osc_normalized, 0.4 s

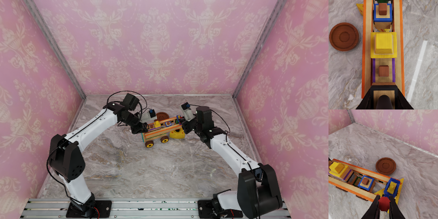R 382 -141 194, 68 53 -51, 61 -79 -1, 14. L 351 54 158, 16 -47 -87, -95 -32 0, 31. Camera -114 -57 872, 64 1 -77, 0 -100 -1

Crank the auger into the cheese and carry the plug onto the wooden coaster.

[0.000, 0.000, 0.000, 0.000, 0.003, 0.001, 1.00, 0.000, 0.000, 0.000, 0.000, 0.000, 0.000, 0.47]
